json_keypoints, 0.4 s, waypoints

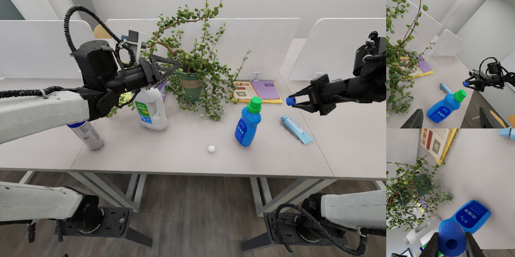R 329 -311 206, 55 45 -70, -58 -41 -71, 30. L 344 81 307, 52 -86 -1, -63 -38 68, 63. Camera -86 2 548, 64 3 -77, 3 -100 -1
{"right": {"points": [262.5, -364.0, 290.3, 343.1, -300.5, 223.4, 314.5, -320.7, 188.2]}, "left": {"points": [282.0, 183.3, 308.0, 318.2, 64.6, 334.9, 369.9, 96.5, 278.8]}}

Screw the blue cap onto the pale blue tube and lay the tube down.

{"right": {"points": [274.5, -262.8, 336.2, 325.8, -157.3, 303.1, 302.6, -165.6, 268.3]}, "left": {"points": [290.7, 107.7, 253.7, 269.9, -7.7, 302.0, 337.0, -10.4, 254.2]}}
